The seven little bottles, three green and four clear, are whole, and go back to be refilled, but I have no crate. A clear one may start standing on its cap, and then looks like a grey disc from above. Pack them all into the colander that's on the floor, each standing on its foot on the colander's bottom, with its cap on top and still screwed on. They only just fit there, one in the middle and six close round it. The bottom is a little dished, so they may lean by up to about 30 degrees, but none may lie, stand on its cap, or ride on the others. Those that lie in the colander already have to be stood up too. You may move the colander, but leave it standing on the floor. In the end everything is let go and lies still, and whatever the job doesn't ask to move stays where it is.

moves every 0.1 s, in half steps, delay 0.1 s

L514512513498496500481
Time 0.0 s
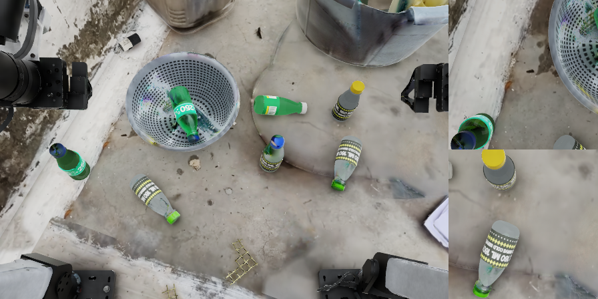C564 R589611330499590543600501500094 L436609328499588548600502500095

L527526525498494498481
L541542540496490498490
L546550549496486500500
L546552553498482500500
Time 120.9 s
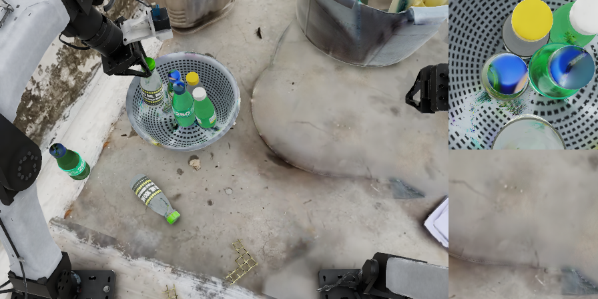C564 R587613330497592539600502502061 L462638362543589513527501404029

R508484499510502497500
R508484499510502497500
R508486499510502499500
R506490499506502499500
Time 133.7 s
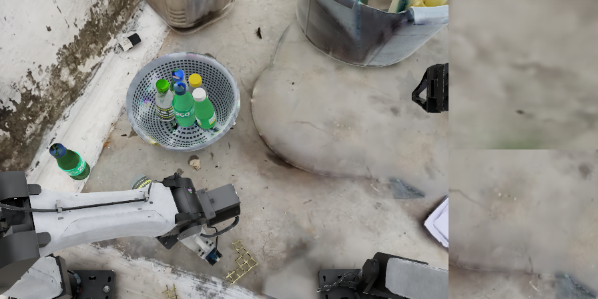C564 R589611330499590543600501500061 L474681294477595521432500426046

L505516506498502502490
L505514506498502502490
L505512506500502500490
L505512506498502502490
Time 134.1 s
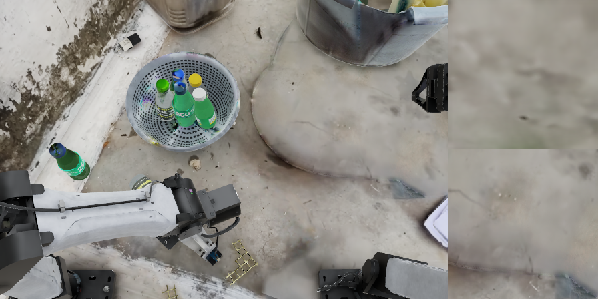C564 R589611330499590543600501500061 L474682294477595522432501426033

L502512502498502502490
L500510502498502502490
L500510502498500502495
L500510500498500502495
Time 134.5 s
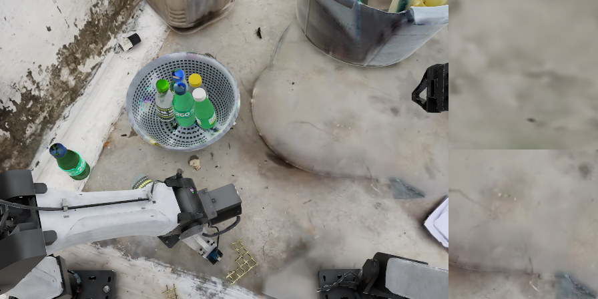C564 R589611330499590543600501500061 L474682295477595522432501427028

L500510500498500502495
L500510500498500500505
L500510502
L500510502
L500510502
L500510502
L500510502
L500510502
L500484502
L498460500
L501432506498496496500
L505408509499494488500
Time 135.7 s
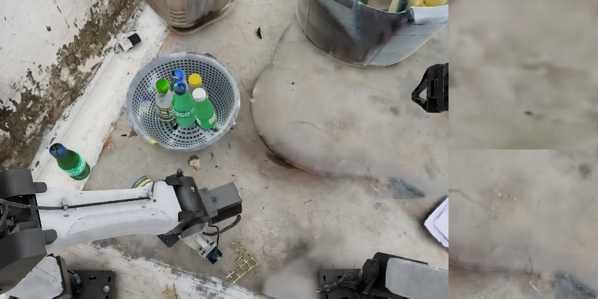C564 R589611330499590543600501500061 L474680295475594521432499427028

L508400515498490478500
L504406514495488472500
L501422512493486473500
L503432510491486471500
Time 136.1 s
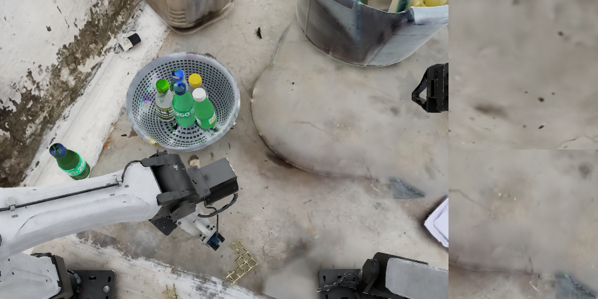C564 R589611330499590543600501500061 L475668299484597520437506423028

L509436509490486467500
L511434509492486465500
L515434508494486462500
L517434506494488462500
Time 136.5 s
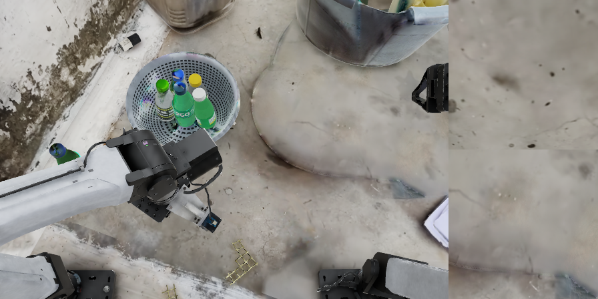C564 R589611330499590543600501500061 L474660301495599515446510417028

L517434506495488460500
L517434504495486460500
L517432504495486458500
L521428506497486458500
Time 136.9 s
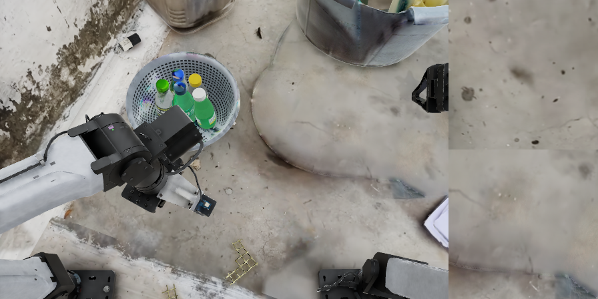C564 R589611330499590543600501500061 L473653303510599512456515411028

L521426510497486458500
L523424511497486458500
L526424515499486456500
L526424517499484456500
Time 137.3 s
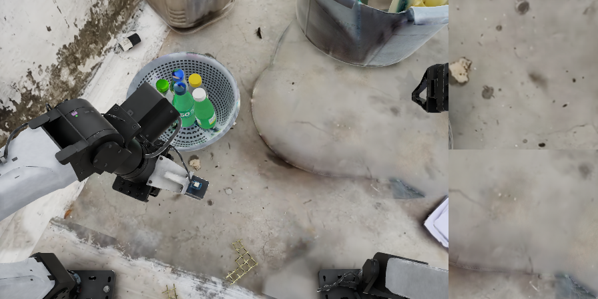C564 R589611330499590543600501500061 L474645306524596511466519408028

L526422519499486456500
L529420523501486454500
L529420525501486454500
L529418527503486451500
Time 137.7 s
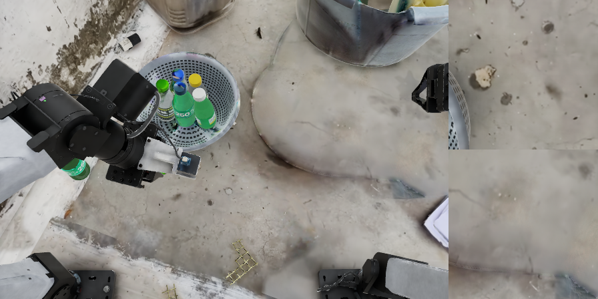C564 R589611330499590543600501500061 L474639309537592511478520405028

L532416533504486451500
L532414537506488451500
L533416541508488449500
L533418545508488449500
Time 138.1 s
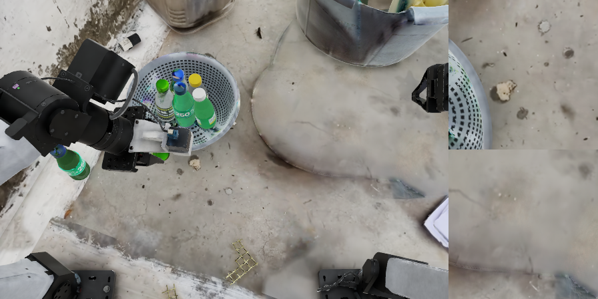C564 R589611330499590543600501500061 L475633313548587513488521403028

L532422549508490449500
L532422553508490449500
L531428557508492449500
L531436561506492451500
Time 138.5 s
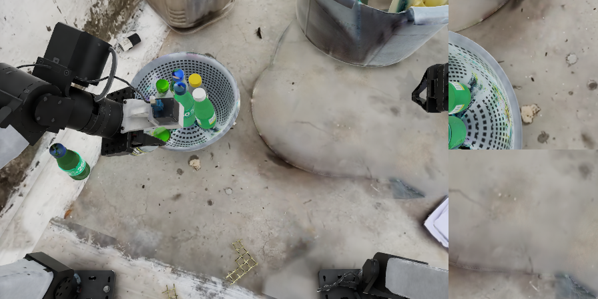C564 R589611330499590543600501500061 L476628321563576518502521402028

L528446565506494451500
L526454566506494451500
L519466564504494451500
L515476561503496451500
